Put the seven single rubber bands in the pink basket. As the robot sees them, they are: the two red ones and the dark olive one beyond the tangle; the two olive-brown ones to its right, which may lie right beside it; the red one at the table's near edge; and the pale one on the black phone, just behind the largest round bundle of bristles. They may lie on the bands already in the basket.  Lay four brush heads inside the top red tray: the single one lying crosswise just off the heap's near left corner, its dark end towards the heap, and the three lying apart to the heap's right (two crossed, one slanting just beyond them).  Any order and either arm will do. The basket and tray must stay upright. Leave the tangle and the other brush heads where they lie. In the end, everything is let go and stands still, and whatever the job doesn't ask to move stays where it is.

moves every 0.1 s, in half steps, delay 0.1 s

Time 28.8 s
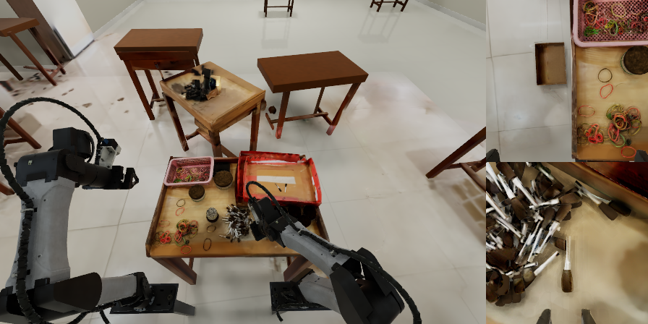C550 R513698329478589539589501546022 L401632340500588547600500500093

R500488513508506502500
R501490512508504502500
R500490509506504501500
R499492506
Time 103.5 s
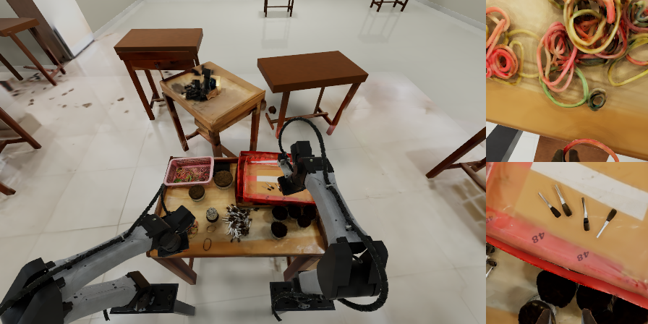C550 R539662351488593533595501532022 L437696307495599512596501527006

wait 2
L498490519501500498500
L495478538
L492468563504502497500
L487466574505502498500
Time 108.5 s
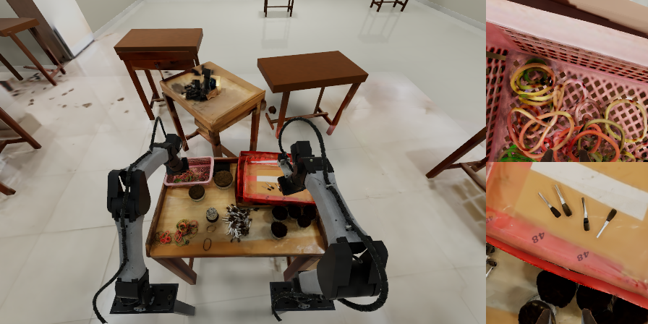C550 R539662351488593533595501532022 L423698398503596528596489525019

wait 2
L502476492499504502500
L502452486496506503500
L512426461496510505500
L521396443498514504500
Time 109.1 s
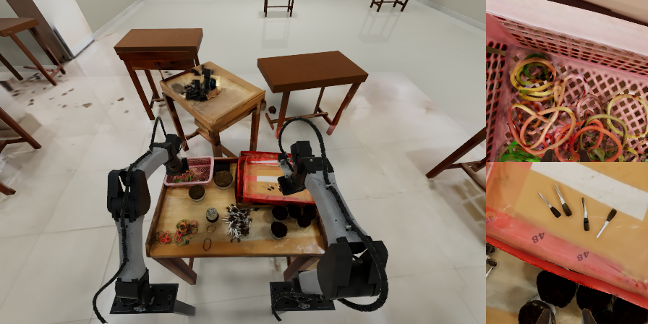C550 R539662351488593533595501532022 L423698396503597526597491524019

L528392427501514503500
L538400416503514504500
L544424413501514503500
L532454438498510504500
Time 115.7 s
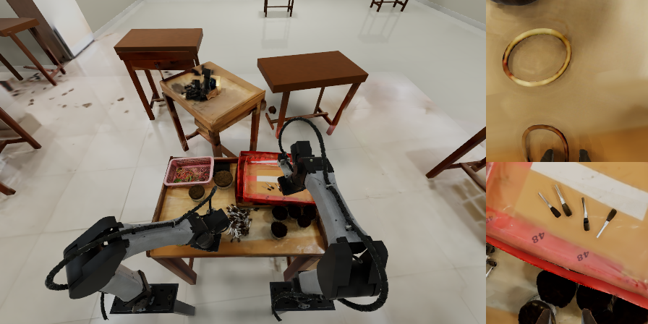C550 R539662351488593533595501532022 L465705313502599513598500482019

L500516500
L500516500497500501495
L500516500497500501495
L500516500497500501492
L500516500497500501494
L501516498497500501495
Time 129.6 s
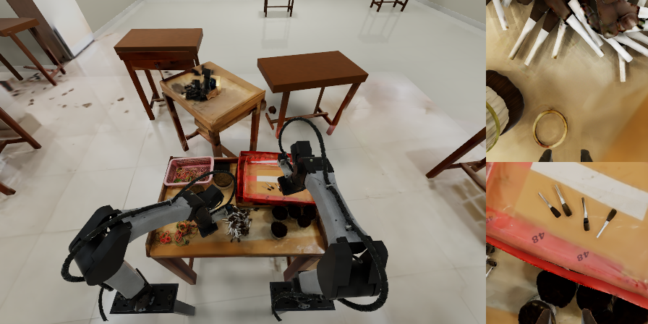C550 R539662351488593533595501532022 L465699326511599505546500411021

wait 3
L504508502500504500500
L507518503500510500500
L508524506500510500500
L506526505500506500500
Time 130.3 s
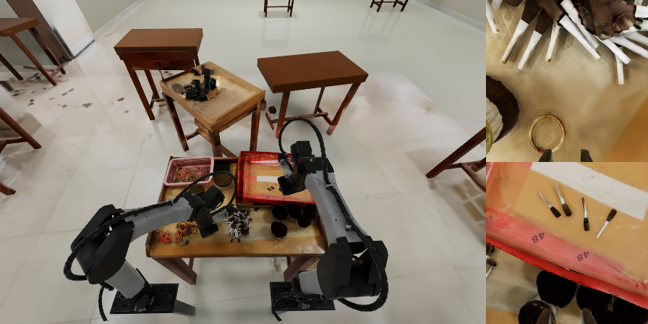C550 R539662351488593533595501532022 L466700326511599505544499410021

L505522504
L505518504
L503516504
L503514504
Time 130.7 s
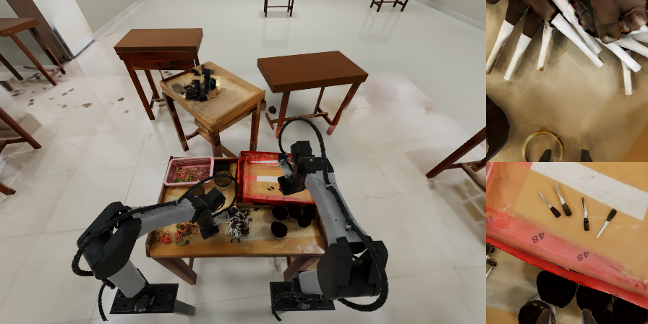C550 R539662351488593533595501532022 L466704326511599504542499409021

L503514504
L503516504
L503516504
L503514504
L503514504
L504514502
L503514504500500500495
L503514504500500500495
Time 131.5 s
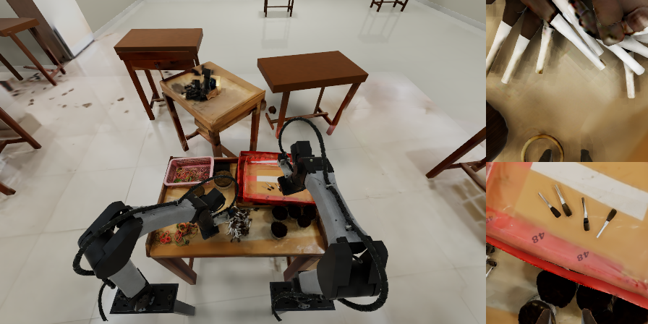C550 R539662351488593533595501532022 L466705326511599504542499409020

L502514501498500499492
L501514498498500499493
L501514498498500499494
L498514495497500501495
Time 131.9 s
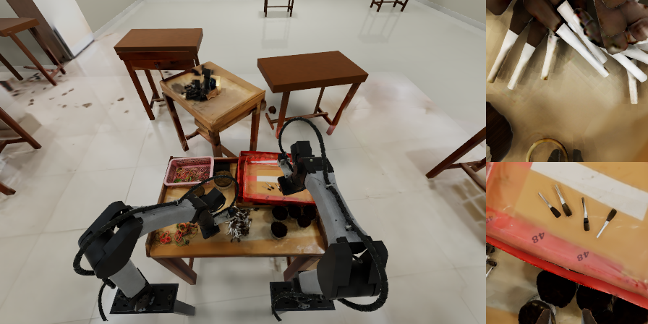C550 R539662351488593533595501532022 L467705327512599506542500409009

L496514494496500503495
L495514493
L493514492
L493514492
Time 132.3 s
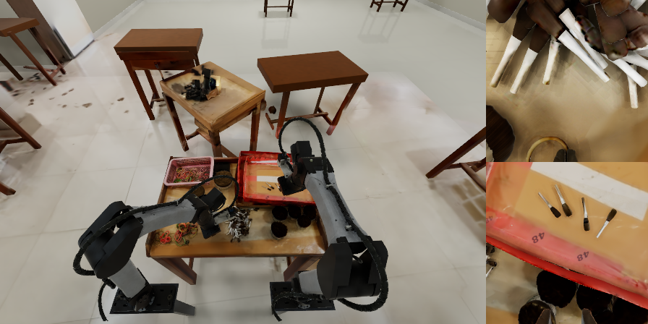C550 R539662351488593533595501532022 L467705327513599506542501409003

L493514492
L493498492494500504506
L493480492494500504500
L491456491
L492432494
L497434501
L500444504
L498458504
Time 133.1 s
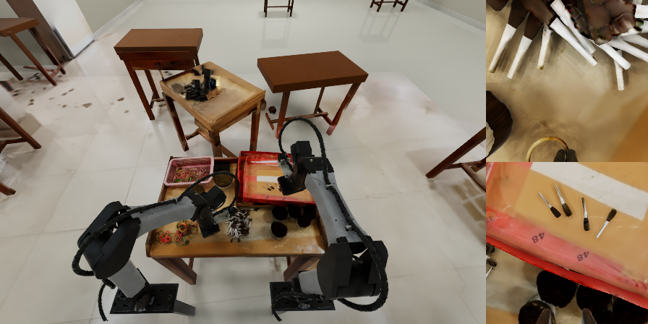C550 R539662351488593533595501532022 L467701326510599502542498409003

L498464504
L501464507506498496500
L502464510507498495500
L504468511507500495500
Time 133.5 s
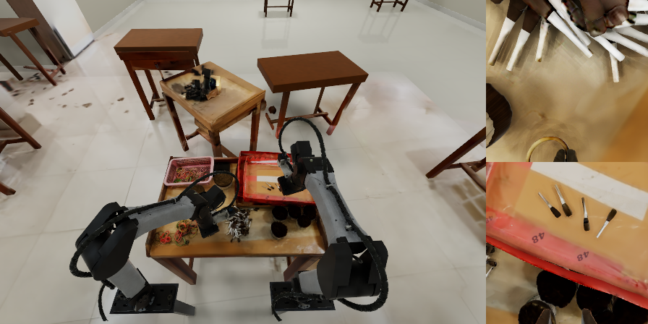C550 R539662351488593533595501532022 L466700325509600502542498409003

L505478509
L503492504
hold
hold
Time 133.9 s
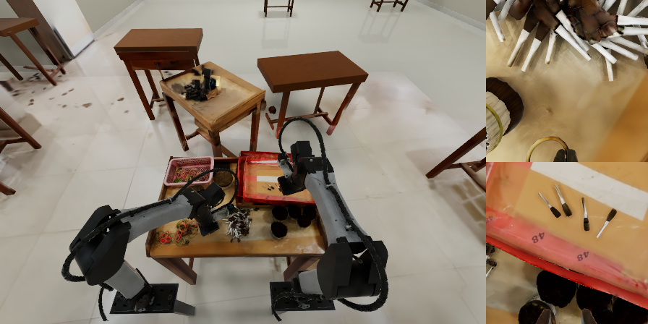C550 R539662351488593533595501532022 L467696326512599504541499409003

hold
hold
L496480503502496501500
L496458505504492500500
L489428519504486500500
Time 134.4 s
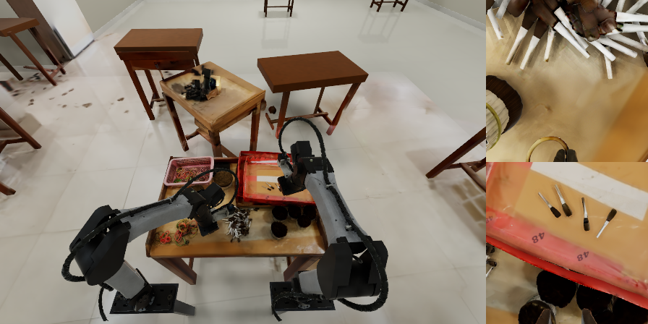C550 R539662351488593533595501532022 L467695326511599504541499409003

L481406531507482499500
L467404555506478501500
L452414568505476504500
L447440572501478507500
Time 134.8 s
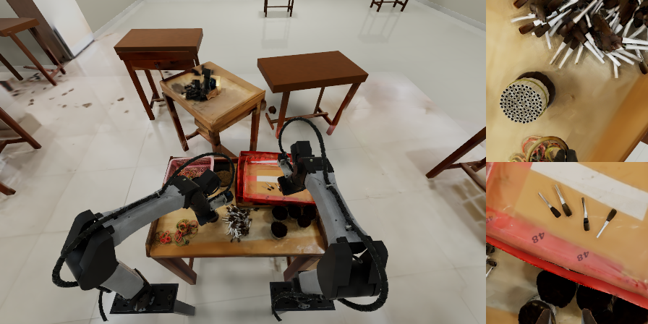C550 R539662351488593533595501532022 L466680333515598510548502412003

L451466570498484508500
L457494561493488510500
L460506565494490508500
L461506572497490507500
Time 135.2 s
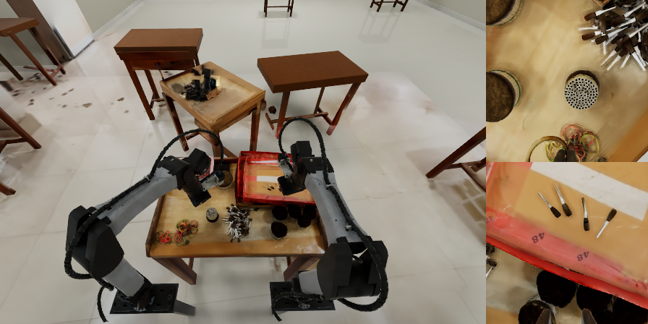C550 R539662351488593533595501532022 L459671346514598515557504418003

L464506576500492504500
L466512579500492504500
L466518579500490504500
L469522578500490504500
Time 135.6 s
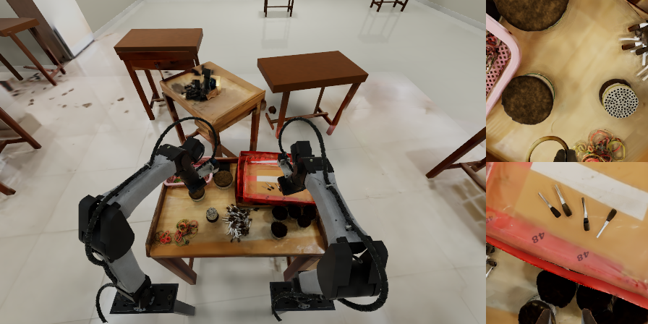C550 R539662351488593533595501532022 L454670359512598517561506421003

L468530580500490504500
L467534582500490504500
L468538580501490503500
L468546580501488503500
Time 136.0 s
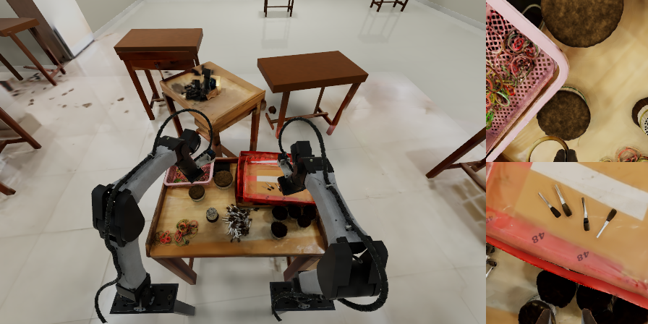C550 R539662351488593533595501532022 L450672372511598519566507425003

L471552579501488503500
L474552581504488502500
L476560582504488502500
L476566577505486503500
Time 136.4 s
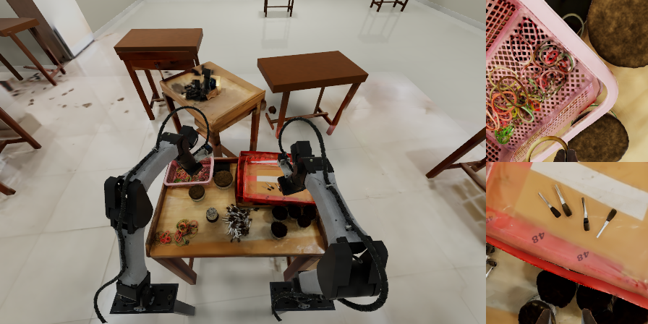C550 R539662351488593533595501532022 L446677383510597520570508429003

L480562568505488503500
L485562555505486503500
L488556548506486501500
L489552541506484501500
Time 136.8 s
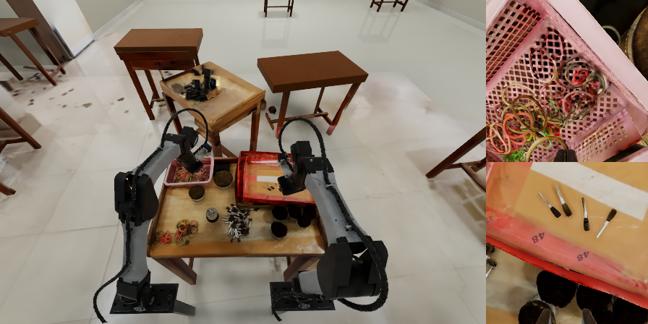C550 R539662351488593533595501532022 L444685391508597522573509432003

L490546535504486500500
L489548528503486499500
L490548522502486501500
L490550517502486501500
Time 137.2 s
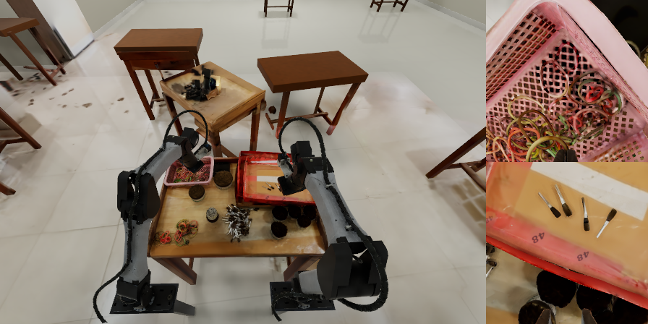C550 R539662351488593533595501532022 L443688395508596526575511435003

L489554513499486502500
L491552509497488501500
L490550511499488502500
L491554509499488502500
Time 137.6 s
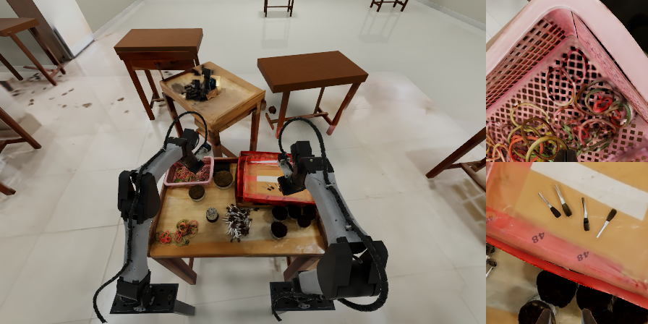C550 R539662351488593533595501532022 L443690396508596528577512437003

L491552505496488503500
L491546505496490503500
L492540503496492503500
L493538501496492503500
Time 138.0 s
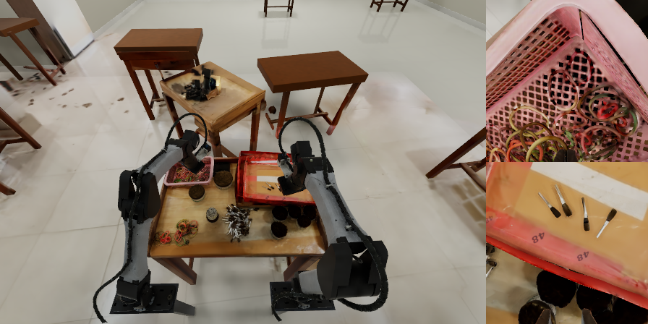C550 R539662351488593533595501532022 L443692397507595529579513439003

L493540501495494502500
L494540499495494502500
L494536499495494502500
L495524497
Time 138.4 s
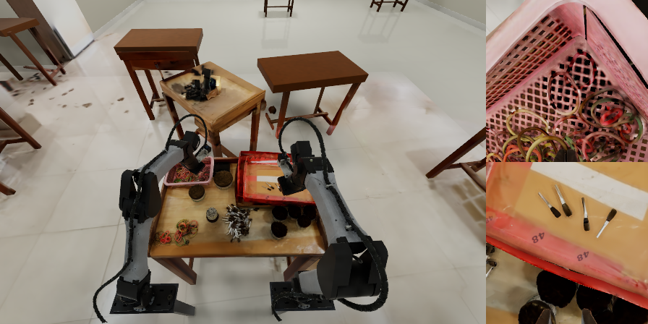C550 R539662351488593533595501532022 L443695397506596528579512441003

L496506500
L498496504
L499496502
L499496502
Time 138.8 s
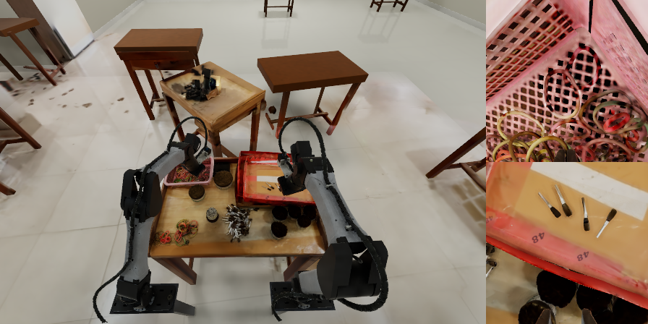C550 R539662351488593533595501532022 L442697397505596527581512442003

L499496502
L499496502
L500496500
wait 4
L500494500500502500514
L500494500500502500510
L504472497503492495505
L510452494503484488500
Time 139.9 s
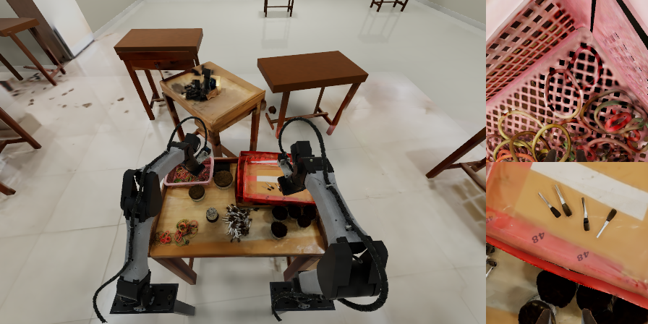C550 R539662351488593533595501532022 L442697397505596527581512442015

L530422492505472480500
L551390491508464475500
L580376494512460470500
L605378495513458468500
